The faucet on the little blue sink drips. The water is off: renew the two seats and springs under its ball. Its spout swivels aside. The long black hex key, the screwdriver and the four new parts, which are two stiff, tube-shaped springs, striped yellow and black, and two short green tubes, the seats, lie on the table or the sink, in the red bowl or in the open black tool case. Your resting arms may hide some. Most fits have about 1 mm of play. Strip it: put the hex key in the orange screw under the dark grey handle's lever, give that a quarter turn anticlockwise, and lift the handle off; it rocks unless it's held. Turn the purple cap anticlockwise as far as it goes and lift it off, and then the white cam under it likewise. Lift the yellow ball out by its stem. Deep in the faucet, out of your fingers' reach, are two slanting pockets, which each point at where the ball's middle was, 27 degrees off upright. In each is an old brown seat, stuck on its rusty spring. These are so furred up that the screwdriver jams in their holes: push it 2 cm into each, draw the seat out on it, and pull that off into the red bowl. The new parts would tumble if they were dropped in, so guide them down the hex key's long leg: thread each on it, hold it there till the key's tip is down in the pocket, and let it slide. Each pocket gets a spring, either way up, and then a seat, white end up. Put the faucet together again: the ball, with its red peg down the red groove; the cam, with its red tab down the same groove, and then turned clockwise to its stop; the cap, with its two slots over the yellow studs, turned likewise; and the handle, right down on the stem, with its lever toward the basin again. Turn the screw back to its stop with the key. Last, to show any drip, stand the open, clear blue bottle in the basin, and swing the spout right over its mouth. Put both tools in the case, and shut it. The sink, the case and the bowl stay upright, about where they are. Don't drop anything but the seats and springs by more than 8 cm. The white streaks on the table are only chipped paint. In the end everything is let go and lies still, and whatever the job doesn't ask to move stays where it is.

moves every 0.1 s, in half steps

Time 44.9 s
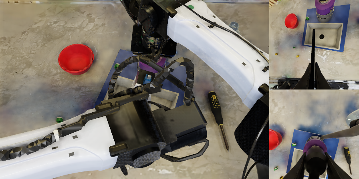C561 R516638355504594534599500487046 L497633302486583554594529480010

L499502540552530537491
L499502540554530537491
L498500538554530537491
L499496535554530537491
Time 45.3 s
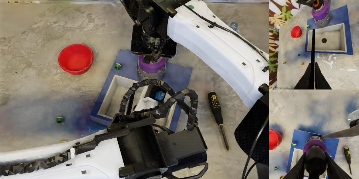C561 R516638355504594534599500487046 L497636304483570569584547472010

L503488534555532534491
L506484536555532533491
L506478544551526527491
L510470549547520520491
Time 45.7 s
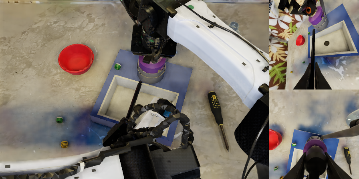C561 R516638355504594534599500487046 L498639307486556582570564468010

L510464551542514515491
L508466545534508509491
L501466541527502507491
L496468538522498504491
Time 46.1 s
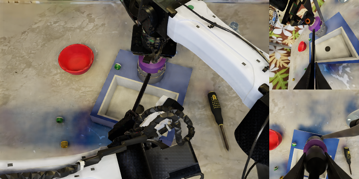C561 R516638355504594534599500487046 L501638311490549587566569469010

L495472535520496505491
L495476533519496503491
L494478531518496503491
L492480525518494503491
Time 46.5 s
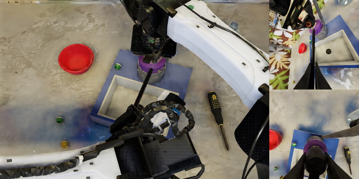C561 R516638355504594534599500487046 L502637314491548587565569469010

L489480520518494503491
L490482515516494504491
L488482516516494504491
L488482516516494504491
